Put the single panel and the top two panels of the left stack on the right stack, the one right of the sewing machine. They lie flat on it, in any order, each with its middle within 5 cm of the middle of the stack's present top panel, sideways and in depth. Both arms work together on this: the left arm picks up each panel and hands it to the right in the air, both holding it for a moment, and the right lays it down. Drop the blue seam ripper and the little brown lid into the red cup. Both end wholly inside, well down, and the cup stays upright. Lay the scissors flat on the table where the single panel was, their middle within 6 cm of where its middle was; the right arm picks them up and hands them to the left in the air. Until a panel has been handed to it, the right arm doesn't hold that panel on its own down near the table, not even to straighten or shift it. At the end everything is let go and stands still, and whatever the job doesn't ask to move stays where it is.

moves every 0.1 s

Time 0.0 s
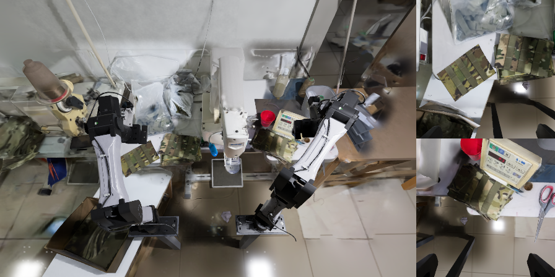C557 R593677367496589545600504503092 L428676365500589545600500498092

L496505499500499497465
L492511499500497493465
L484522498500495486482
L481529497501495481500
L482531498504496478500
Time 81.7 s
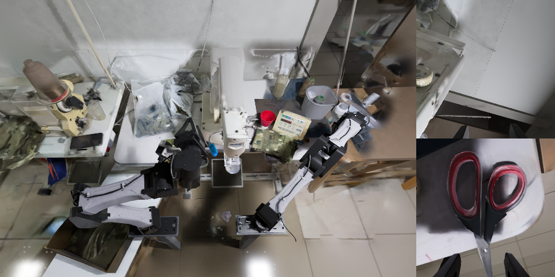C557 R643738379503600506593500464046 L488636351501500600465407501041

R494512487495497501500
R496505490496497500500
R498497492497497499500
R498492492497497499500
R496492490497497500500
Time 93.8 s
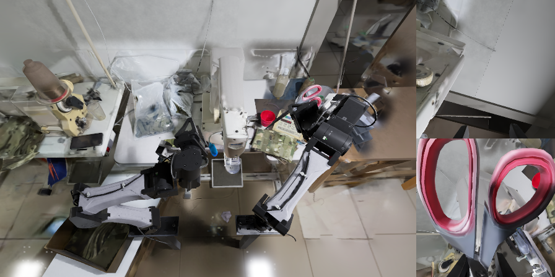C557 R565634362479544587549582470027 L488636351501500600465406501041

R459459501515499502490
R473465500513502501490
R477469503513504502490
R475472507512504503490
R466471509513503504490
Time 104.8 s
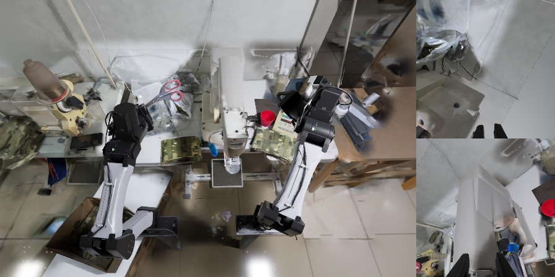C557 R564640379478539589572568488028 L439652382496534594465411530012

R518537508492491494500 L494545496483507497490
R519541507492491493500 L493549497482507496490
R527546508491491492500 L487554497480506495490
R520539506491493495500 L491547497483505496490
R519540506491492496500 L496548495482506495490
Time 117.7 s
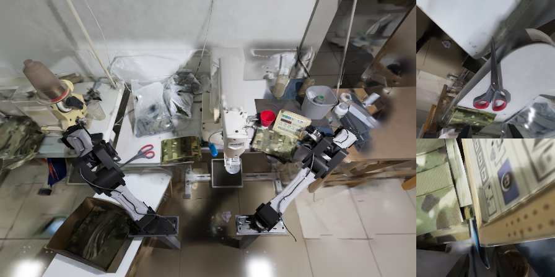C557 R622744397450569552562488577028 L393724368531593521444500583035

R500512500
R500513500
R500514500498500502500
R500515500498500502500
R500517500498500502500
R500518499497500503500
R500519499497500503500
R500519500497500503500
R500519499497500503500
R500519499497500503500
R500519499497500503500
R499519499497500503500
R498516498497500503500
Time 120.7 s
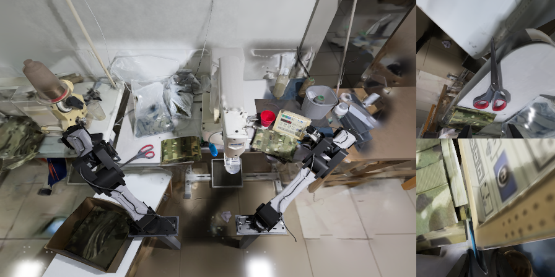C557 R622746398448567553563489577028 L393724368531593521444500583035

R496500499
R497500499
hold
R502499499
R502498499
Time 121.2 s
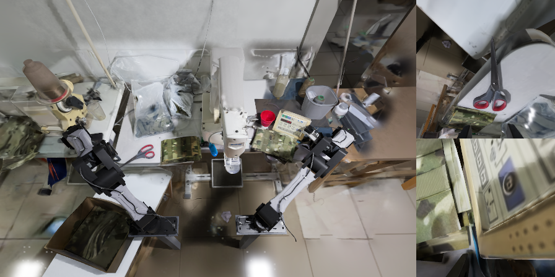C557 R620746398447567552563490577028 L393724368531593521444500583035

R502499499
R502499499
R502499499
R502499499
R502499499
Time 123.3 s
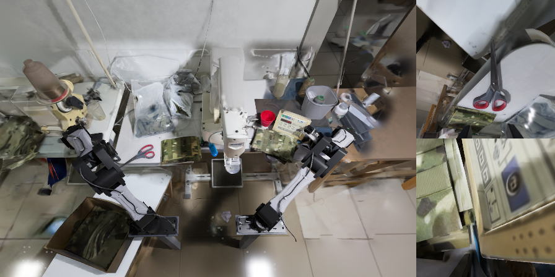C557 R620746398448569551562489578023 L393724368531593521444500583035

R499500501501500501494
R500500501501500501494
R500500502501500501494
R499499502501500501494
R499499502501500501494
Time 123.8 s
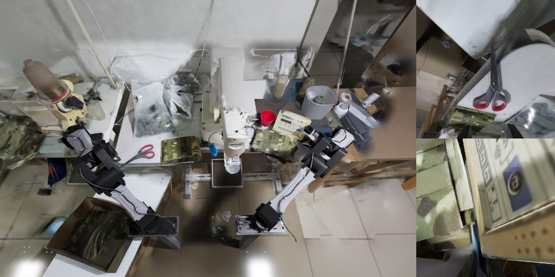C557 R620746397448569550562489578013 L393724368531593521444500583035

R500499502501500501495
R500499501501500501495
R500499502501500501495
R500499502501500501495
R499499502500500501495
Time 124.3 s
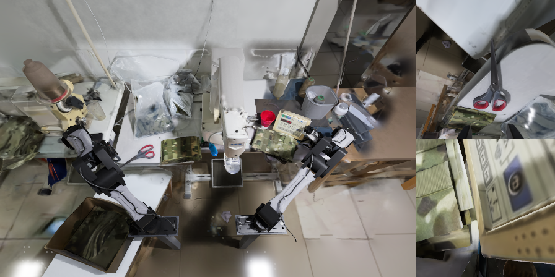C557 R620746398448569551561489578008 L393724368531593521444500583035

R500499502500500501495
R499500501500500502507
R498502499
R496504498499500503500
R496504498499500503500
R496504498499500503500
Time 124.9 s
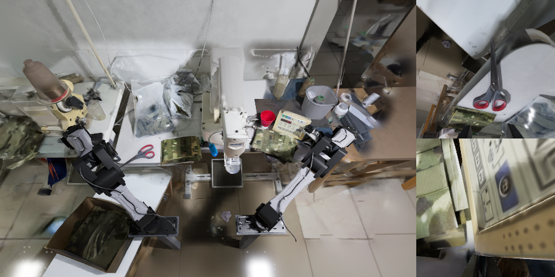C557 R621745398449569551561487578009 L393724368531593521444500583035

R496504498499500503500
R497503498
R498501499
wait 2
R506499494500502500500
R512498488500503500500
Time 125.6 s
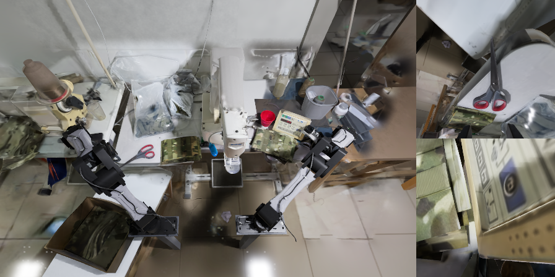C557 R620746398448568551562489578009 L393724368531593521444500583035

R521496479500505500500
R530495471500507500500
R529483467499512500500
R524471467500515500500
R499457471500519500500
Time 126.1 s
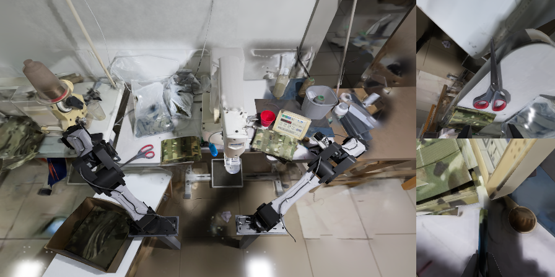C557 R627745385450567556571495570009 L393724368531593521444500583035

R484442477501522498500
R476441492504521495500
R480448507507520493500
R479463515507518494500
R486477516506513496500
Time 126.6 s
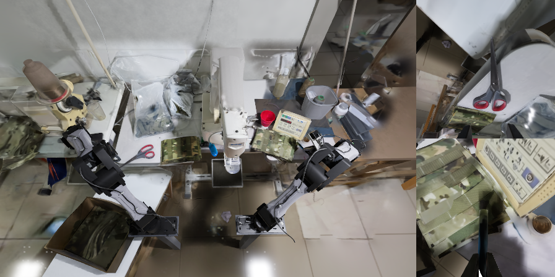C557 R612731379460566563585500553009 L393724368531593521444500583035

R486479520506512496500
R485476523508512495500
R474474524508513496500
R483472523508510494500
R487473526509512494500
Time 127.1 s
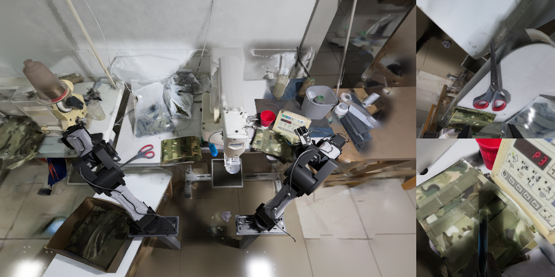C557 R599728383463564567589503546009 L393724368531593521444500583035

R488476528509513494500
R480479528509514495500
R489477527508512493500
R493475531510514492500
R495476534510517492500
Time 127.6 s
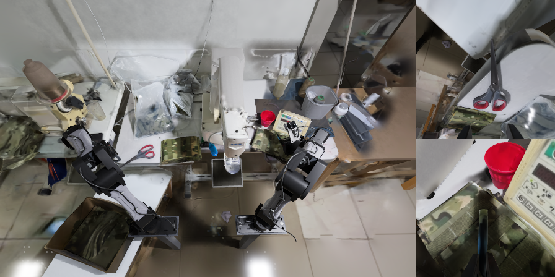C557 R586727390465562571592506539009 L393724368531593521444500583035

R487477536510518492500
R493474533511516492500
R499471537513519492500
R501469541514522492500
R496468545515524493500
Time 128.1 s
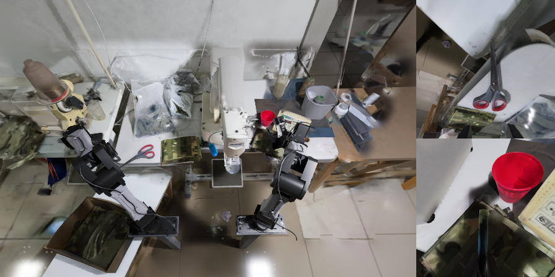C557 R575728399473563573595507530009 L393724368531593521444500583035

R499467538515520493500
R505466541516524494500
R508466546517528494500
R510467545516528494500
R511468548516530495500
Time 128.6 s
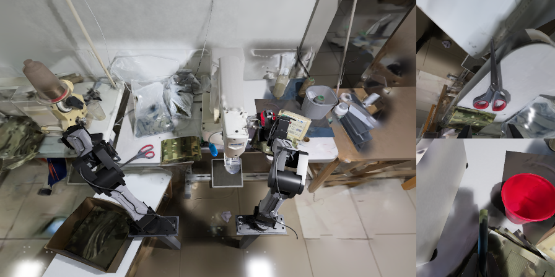C557 R566728409486562577599504515009 L393724368531593521444500583035

R521462552518535495500
R530455556520538495500
R532452552521537495500
R533453540520532496500
R534456532519530496500
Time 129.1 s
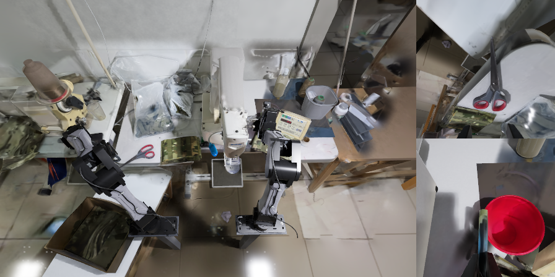C557 R569727422511561579599500486009 L393724368531593521444500583035

R532458528518527496500
R529460528518525496500
R526461524518522496500
R522465520517519496500
R519467517517516497500
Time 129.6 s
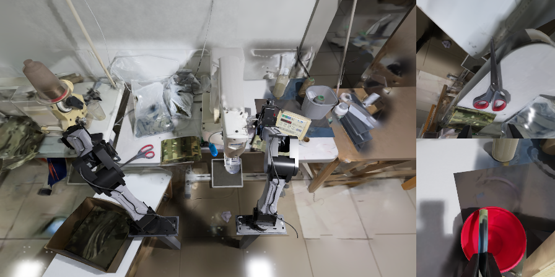C557 R574727426525559576596498471009 L393724368531593521444500583035

R517469517517513497500
R516468517517512497500
R515468517517511496500
R514468516516511496500
R513468515516510497500
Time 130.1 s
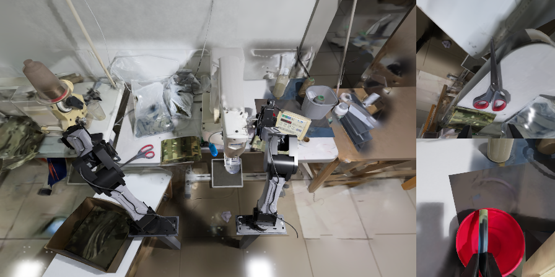C557 R575728427528558577595498468009 L393724368531593521444500583035

R513468513515510497500
R513468513515510497500
R512468513515509497500
R512468513515509497500
R511469513514508497500
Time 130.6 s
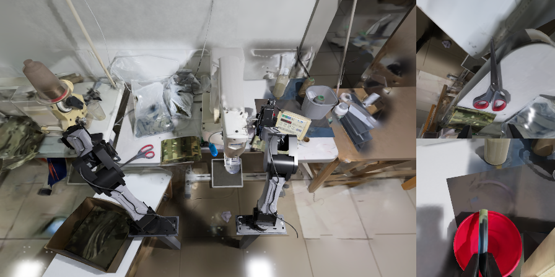C557 R576727427530556577594498465009 L393724368531593521444500583035

R510471512513507497500
R508474510511505497500
R506480508509503498500
R503486506506502499500
R501490504504500499500
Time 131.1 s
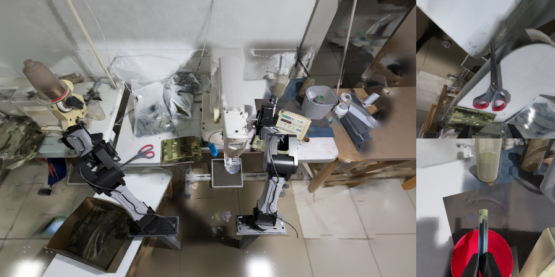C557 R579721430536548580591499459009 L393724368531593521444500583035

R500494502
R499498500
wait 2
R499501499
R499501499
R499501499
R499501499
R499501499
R499501499
R499501499
hold
R499501499
R499500498504499499500
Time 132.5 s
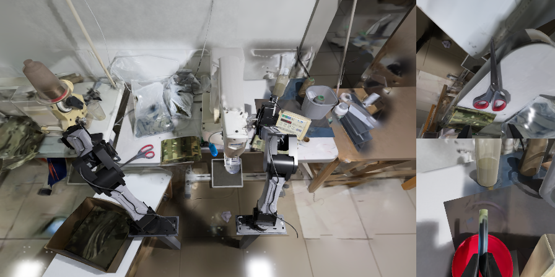C557 R579720431536546581591499459009 L393724368531593521444500583035

R498499497508499497500
R498497497513499495500
R498493498517499494500
R498488501520499493500
R499488501521499492500
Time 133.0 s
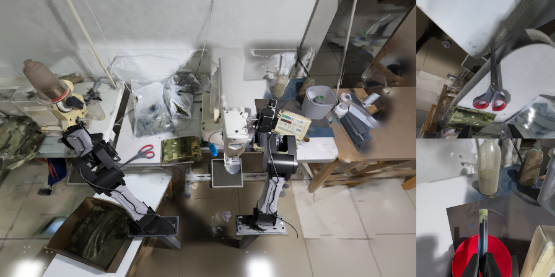C557 R578719429537532587592500461009 L393724368531593521444500583035

R499491501521500492500
R500495499520500492500
R499495499519500492500
R500493498519500493500
R500500498514501495500
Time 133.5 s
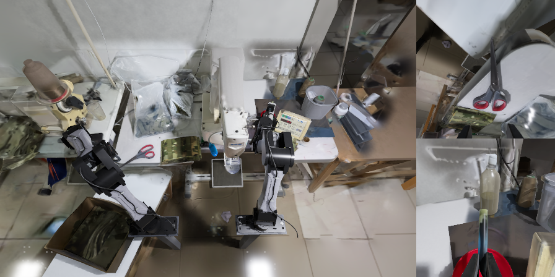C557 R578718429538509592593499462009 L393724368531593521444500583035

R499509497509501497500
R499514497505501498500
R499516496
R500514496501501499520
R500512496500501500520
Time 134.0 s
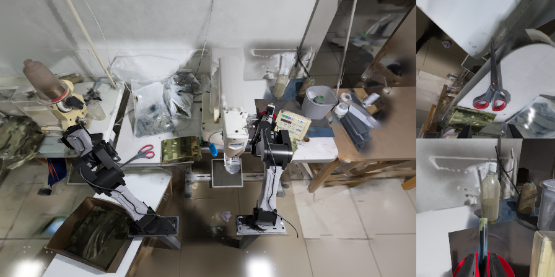C557 R578718430538501593593500462022 L393724368531593521444500583035

R500512496499501500512
R500514496
R500515496
R500515496
R500505496495501501500
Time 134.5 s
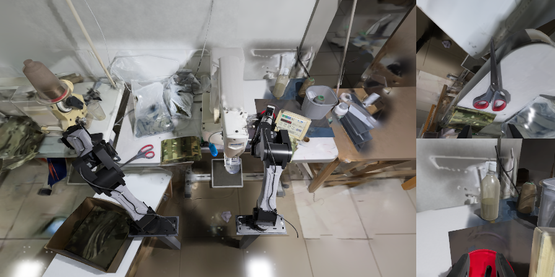C557 R578720429538502593593500462028 L393724368531593521444500583035

R500492498493501502500
R501480499491501503500
R502469499490501504500
R499465498491498503500
R496470499491495502500
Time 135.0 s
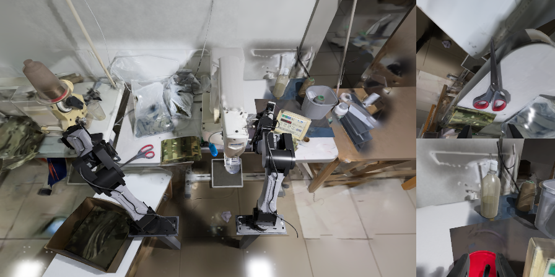C557 R577714428537510592593497463028 L393724368531593521444500583035

R495472496488488501524
R494468492486482500524
R500463483485478499513
R509461476485476498500
R515473470485476498500
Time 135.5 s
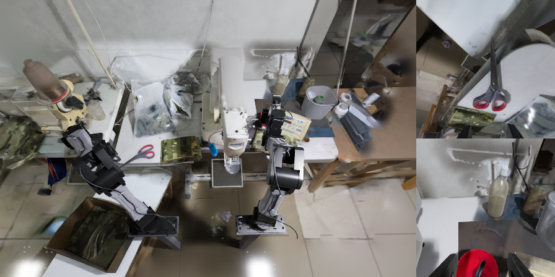C557 R579702423521523595598492481051 L393724368531593521444500583035

R516486467484476499500
R512495467485477501500
R513497467486478501500
R514494467489479502500
R517491466491480502500
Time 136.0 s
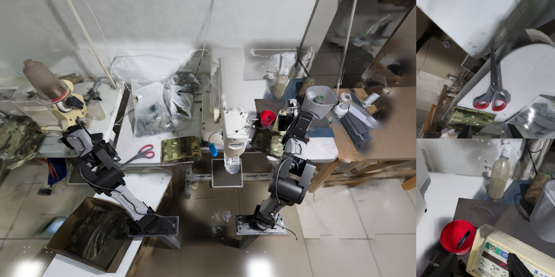C557 R592703411503539592600491501051 L393724368531593521444500583035

R509488473495483502500
R508490473496484502500
R510493473496483502500
R519495470495484502500
R516496476496487503500
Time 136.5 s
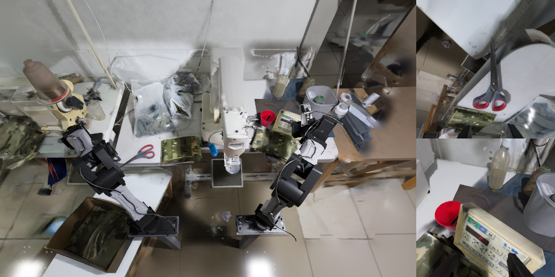C557 R603702401493544590598489513051 L393724368531593521444500583035

R513507477495486505500
R512514477494485506500
R519515475494484506500
R515509477495488506500
R511511480496487506500
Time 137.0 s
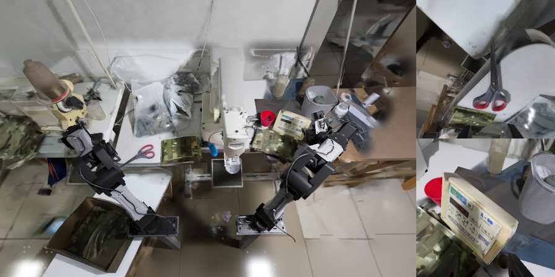C557 R615709395484550585596490524051 L393724368531593521444500583035

R509513481496485507500
R517517482496484508500
R512513481496488509500
R507516484497488510500
R503516489497486510500
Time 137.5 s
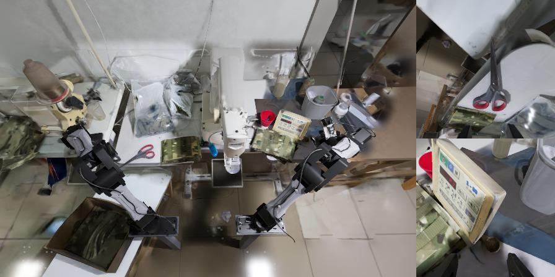C557 R625717392474555579592490538051 L393724368531593521444500583035

R510521494498485510500
R504516491498489511500
R498517494497490512500
R495515501498489513500
R499518510499488512500
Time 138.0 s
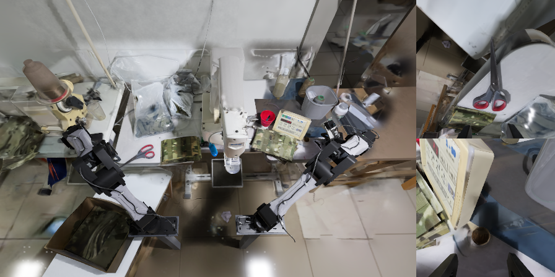C557 R634729395464558573586490551051 L393724368531593521444500583035

R493515504498491514500
R483513503497492515500
R477505505498492514500
R478503509499492512500
R478504507499493513500
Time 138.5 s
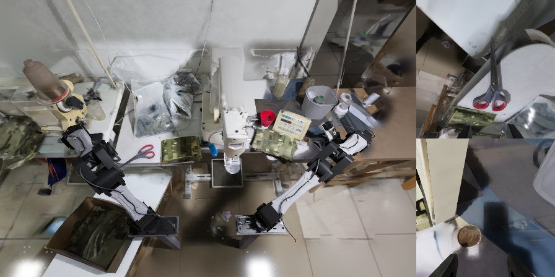C557 R636738400456558568580490559051 L393724368531593521444500583035

R479504503498495514500
R481500500498497514500
R481496498498498513500
R481495499499498513500
R480496499499498512500
